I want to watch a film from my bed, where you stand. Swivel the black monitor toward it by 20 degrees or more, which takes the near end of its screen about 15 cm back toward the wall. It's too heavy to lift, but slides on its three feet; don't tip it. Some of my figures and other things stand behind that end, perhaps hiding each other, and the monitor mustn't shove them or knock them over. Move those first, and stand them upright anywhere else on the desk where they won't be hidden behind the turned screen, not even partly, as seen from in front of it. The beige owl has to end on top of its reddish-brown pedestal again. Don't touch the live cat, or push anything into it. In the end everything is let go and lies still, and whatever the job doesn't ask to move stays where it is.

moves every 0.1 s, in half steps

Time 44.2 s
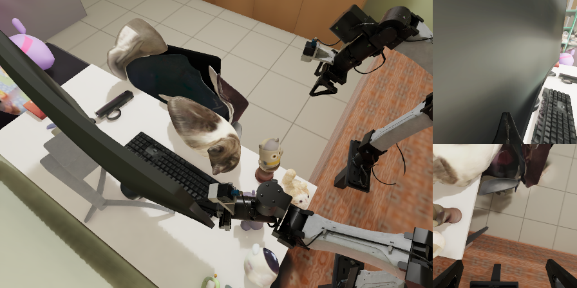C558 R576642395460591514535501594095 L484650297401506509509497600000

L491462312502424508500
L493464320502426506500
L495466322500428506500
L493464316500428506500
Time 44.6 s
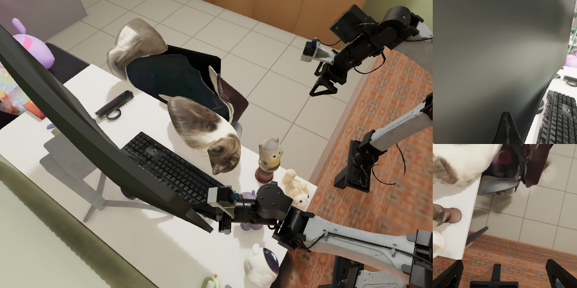C558 R576642395460591514535501594095 L484648295400506507507497600000

L491462310502426506500
L491458304502424506500
L489456298502422508500
L489454292502420508500
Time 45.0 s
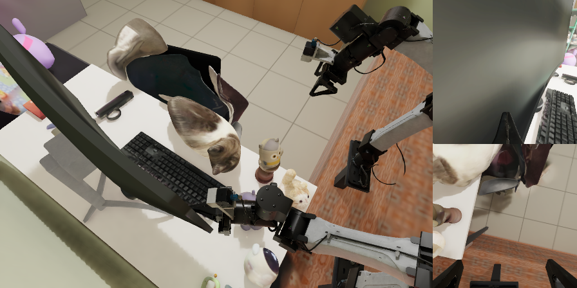C558 R576642395460591514535501594095 L484648294401507509509498600000

L487452288502418510500
L489454292502418510500
L493458310502424508500
L497462320500428506500
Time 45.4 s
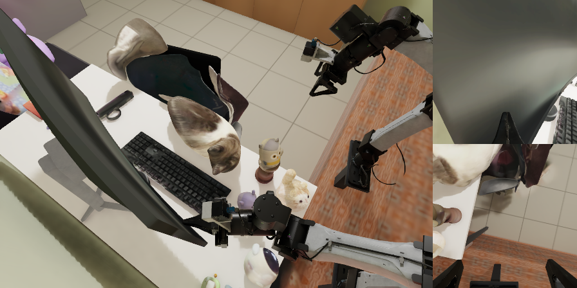C558 R576642395460591514535501594095 L481645285400505500500497600000

L501464330500432506500
L501464330500432506500
L499460326502432506500
L497458322502432506500
